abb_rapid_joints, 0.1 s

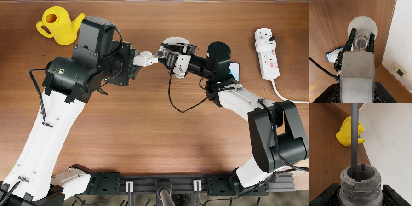R joints 17 101 49 40 -44 -51, 402 2 201, 45 88 -15, 71 -25 66, 36. L joints -22 79 89 -60 15 -103, 314 82 322, 49 -47 -73, 81 -7 59, 26. Camera 4 33 929, 30 0 -95, 0 -100 0
T_ROB_R: MoveAbsJ [16.9,100.9,48.8,40.3,-44.2,-50.8], vmax, fine, tool0;
T_ROB_R: g_MoveTo 36.1;
T_ROB_L: MoveAbsJ [-21.9,79.3,89.0,-59.6,14.6,-103.5], vmax, fine, tool0;
T_ROB_L: g_MoveTo 25.8;

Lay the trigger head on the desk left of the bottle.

T_ROB_R: MoveAbsJ [14.9,105.3,49.6,43.3,-46.2,-50.6], vmax, fine, tool0;
T_ROB_R: g_MoveTo 0.0;
T_ROB_L: MoveAbsJ [-16.5,76.5,93.6,-68.6,20.1,-92.8], vmax, fine, tool0;
T_ROB_L: g_MoveTo 0.0;
